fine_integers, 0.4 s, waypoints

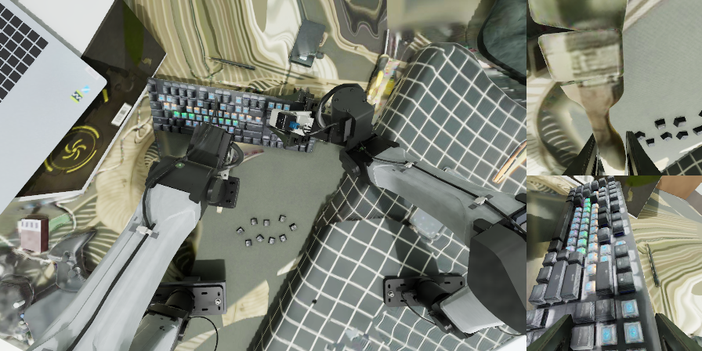R 452 52 76, 39 80 -46, 90 -24 36, 74. L 263 193 72, -18 -5 -98, -19 -98 8, 26. Camera 317 99 605, -3 -1 -100, -3 -100 1
45204,5197,7577,-17405,-16725,-13807,7446,26285,19339,7247,30467,-3010,-2631,2552

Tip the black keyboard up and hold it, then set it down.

46782,4847,5575,-17962,-14661,-11527,6226,25042,19919,3890,31066,-2442,-3346,0
